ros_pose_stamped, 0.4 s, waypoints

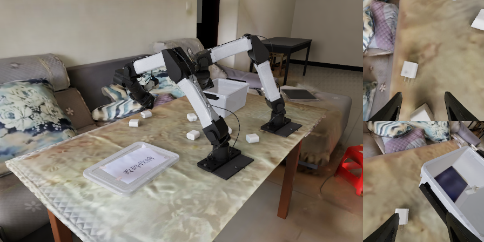R 333 -21 166, 60 -54 -59, -48 -83 27, 72. L 485 193 102, 24 -61 -75, -96 -7 -26, 65. Camera -533 988 553, 64 -66 -39, -71 -70 0
right_pose: {position: {x: 0.3326, y: -0.0211, z: 0.1659}, orientation: {x: 0.874, y: -0.174, z: 0.390, w: 0.232}}
right_gripper: {position: 0.0720}
left_pose: {position: {x: 0.4849, y: 0.1930, z: 0.1020}, orientation: {x: 0.654, y: -0.669, z: 0.325, w: 0.137}}
left_gripper: {position: 0.0646}

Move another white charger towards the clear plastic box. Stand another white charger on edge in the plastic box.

right_pose: {position: {x: 0.3079, y: 0.0272, z: 0.0908}, orientation: {x: 0.822, y: -0.208, z: 0.507, w: 0.159}}
left_pose: {position: {x: 0.5432, y: 0.1879, z: 0.0791}, orientation: {x: 0.653, y: -0.666, z: 0.343, w: 0.114}}
left_gripper: {position: 0.0659}
